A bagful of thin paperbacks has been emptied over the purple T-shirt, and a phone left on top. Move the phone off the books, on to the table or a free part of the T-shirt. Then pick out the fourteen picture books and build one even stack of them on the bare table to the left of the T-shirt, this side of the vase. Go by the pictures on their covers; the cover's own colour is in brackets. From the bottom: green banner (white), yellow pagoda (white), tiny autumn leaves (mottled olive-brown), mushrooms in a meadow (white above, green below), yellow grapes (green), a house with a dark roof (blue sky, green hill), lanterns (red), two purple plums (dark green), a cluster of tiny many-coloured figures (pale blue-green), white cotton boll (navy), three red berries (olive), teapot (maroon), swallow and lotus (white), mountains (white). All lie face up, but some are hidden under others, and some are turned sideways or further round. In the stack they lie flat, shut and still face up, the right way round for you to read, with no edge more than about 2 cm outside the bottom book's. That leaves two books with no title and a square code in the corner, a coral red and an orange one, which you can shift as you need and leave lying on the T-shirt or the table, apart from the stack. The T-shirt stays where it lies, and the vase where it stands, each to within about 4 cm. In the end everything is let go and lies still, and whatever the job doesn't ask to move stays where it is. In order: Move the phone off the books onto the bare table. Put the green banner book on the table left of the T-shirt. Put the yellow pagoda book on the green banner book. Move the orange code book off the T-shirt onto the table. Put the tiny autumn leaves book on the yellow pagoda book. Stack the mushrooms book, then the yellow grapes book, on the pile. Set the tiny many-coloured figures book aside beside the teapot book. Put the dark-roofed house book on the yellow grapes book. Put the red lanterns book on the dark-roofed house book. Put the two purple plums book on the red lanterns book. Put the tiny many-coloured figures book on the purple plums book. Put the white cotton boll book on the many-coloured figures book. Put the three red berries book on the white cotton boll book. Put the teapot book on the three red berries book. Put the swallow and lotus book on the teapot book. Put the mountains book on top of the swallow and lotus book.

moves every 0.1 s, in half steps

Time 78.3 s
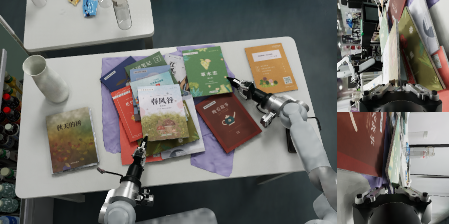C570 R562778386428525565481403517009e619720257 L483761319522535591492594466009e431752167

L498438500530500493490
L498438500530500493492
L446458484511496498495
L395466473498494502495
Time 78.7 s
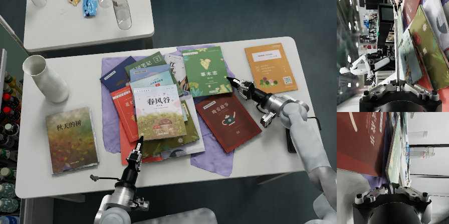C570 R562778386428525565481403517009e619720257 L476754317522524594496597476006e428748161

L370460468497494506495e421444455
L372460467497494504495e423436453
L374466467497494504495
L374472467499494504495
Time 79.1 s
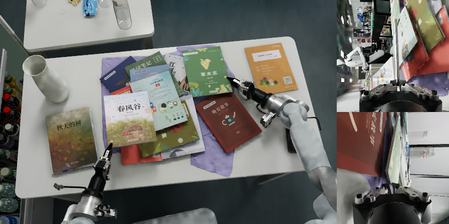C570 R562778386428525565481403517009e619720257 L450750310519529594496596471006e414736151

L372488467504494503495
L372506467508494501495
L370524466508494501495
L370530464508494501495e490456464
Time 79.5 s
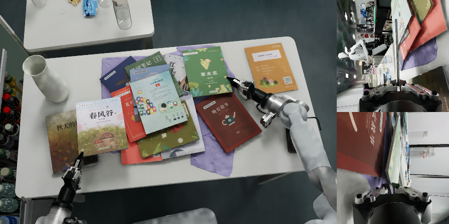C570 R562778386428525565481403517009e619720257 L426753303516525595496597475006e411725141

L376528467510492500495
L382528468510492500495
L403522474510494500495
L418516479510496500495
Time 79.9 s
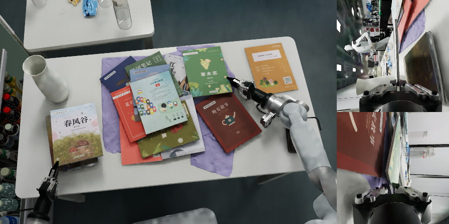C570 R562778386428525565481403517009e619720257 L405759296513519597498598481006e410721138

L448508486508498499495
L465502494
L486492499
L495486503
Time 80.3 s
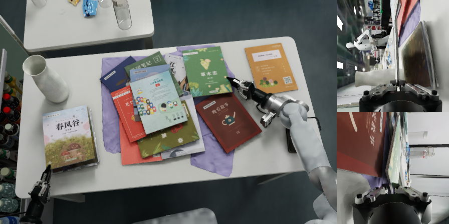C570 R562778386428525565481403517009e619720257 L399761294512518598498598482006e410721138

L501484504
L501484504
L501484504
L501486504
L502490502
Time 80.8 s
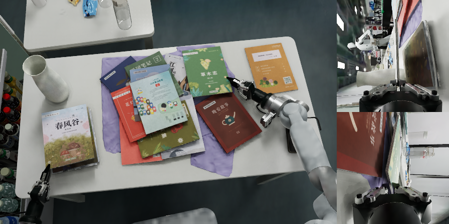C570 R562778386428525565481403517009e619720257 L399760295512517598498599483006e410721138

L502494502
L502496500
hold
hold
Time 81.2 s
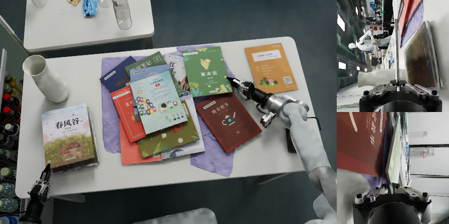C570 R562778386428525565481403517009e619720257 L399759295512516598498599484006e410721138

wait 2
R506498501 L500506500
R512498502502500500492 L498510500
R520480504507500505492 L498522500
R523464506510500510492 L500530500
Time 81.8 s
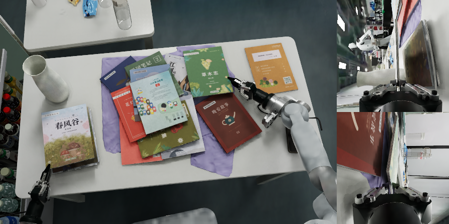C570 R562777386427523564483403515008e619720257 L398761295512516598498599484006e410722138

R521446508514502515492 L502536502496502499495
R515432509515504517494e512484502 L500536502
R475412489510502512495e540466479 L500536502486502501521
R438398472506498503495 L502536502473500503521
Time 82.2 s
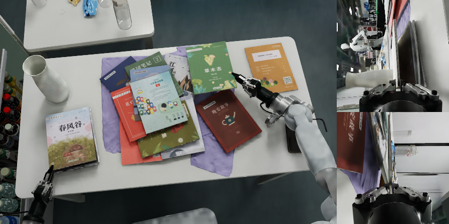C570 R564767386427513567491401509005e622717255 L398769295513521597498598479009e409723140

R395412450504494503495 L501528504471500505517
R379446441504494503495 L504526503471502505505
R372472434502494502495 L498514475483502503500
R375478437 L494500452
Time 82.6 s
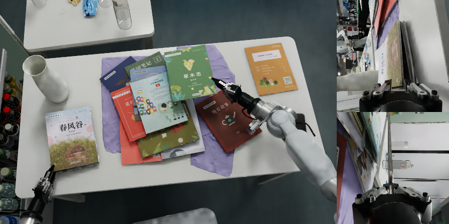C570 R540757374426513565489401508005e628714248 L398773293513538592495592462026e405717139

R380482435 L487478451498494500500
R376484435499496504495 L480444466500490500500
R374484434499494504495 L460444505510478502500
R377480437502496502495 L439468534514466503500
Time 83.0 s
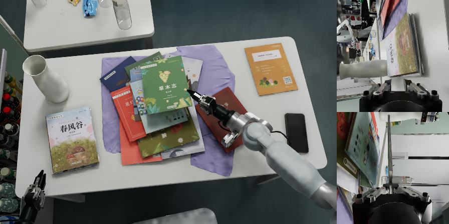C570 R516756362425514564489401508005e626718247 L391764290500535594498594465026e409716134

R377484437502496502495e468544496 L439482546514464501500e520554524
R375484437501496504495e460550497 L440482548516464501500e518558534
R379482439501498504495 L443484545514464503500
R383484440500496502495 L447488543514466501500
